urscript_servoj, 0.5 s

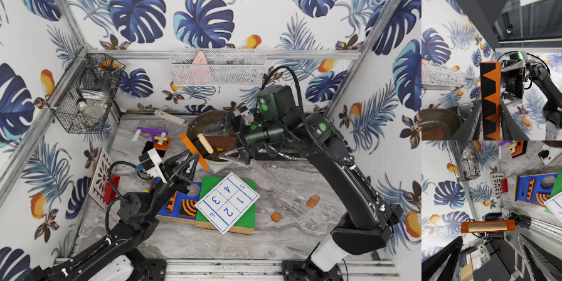R joints 44 95 124 -64 -35 72, 237 36 437, 10 87 -47, -13 -46 -88, 92. L joints -35 49 26 55 8 -29, 220 101 410, 57 -63 53, -82 -46 35, 26. Camera -122 54 902, 62 0 -78, 0 -100 1
servoj([0.7614, 1.6542, 2.1648, -1.1230, -0.6034, 1.2529]) # right
rq_move(6) # right
servoj([-0.6048, 0.8480, 0.4452, 0.9679, 0.1359, -0.4985]) # left
rq_move(185) # left

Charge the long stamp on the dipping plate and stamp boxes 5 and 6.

servoj([0.7977, 1.6762, 2.1468, -1.0266, -0.5472, 1.2834]) # right
rq_move(3) # right
servoj([-0.6004, 0.8472, 0.4453, 0.9605, 0.1391, -0.4976]) # left
rq_move(255) # left
